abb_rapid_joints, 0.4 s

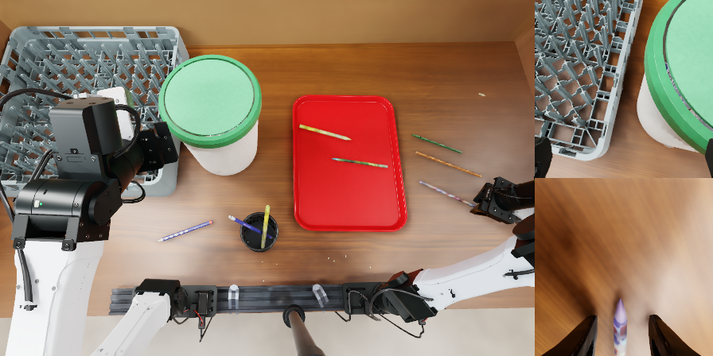R joints -55 120 77 -50 -4 63, 221 -537 14, 5 9 -100, -88 47 0, 33. L joints -1 63 71 -55 -8 -10, 299 257 301, 69 9 -72, 18 -98 5, 93. Camera 63 30 785, 31 0 -95, -2 -100 0
T_ROB_R: MoveAbsJ [-55.5,119.6,77.2,-49.8,-4.2,62.5], vmax, fine, tool0;
T_ROB_R: g_MoveTo 33.0;
T_ROB_L: MoveAbsJ [-1.3,62.8,70.9,-54.9,-7.8,-9.6], vmax, fine, tool0;
T_ROB_L: g_MoveTo 93.3;

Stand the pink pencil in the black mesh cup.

T_ROB_R: MoveAbsJ [-55.6,119.6,77.0,-49.7,-4.3,62.3], vmax, fine, tool0;
T_ROB_R: g_MoveTo 33.7;
T_ROB_L: MoveAbsJ [12.0,71.9,77.7,-56.3,-1.5,2.2], vmax, fine, tool0;
T_ROB_L: g_MoveTo 94.0;
